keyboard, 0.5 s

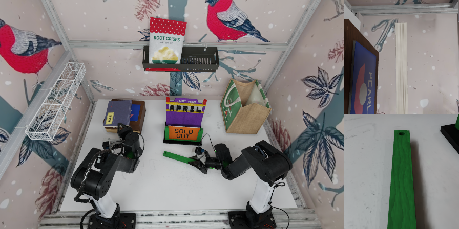R 121 894 408, -86 43 27, 32 4 95, 22. L -247 745 525, -55 5 83, -1 -100 6, 8. Camera 919, 2 78 63, 100 -2 0

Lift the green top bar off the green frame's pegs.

R> f3 x22 L> x8
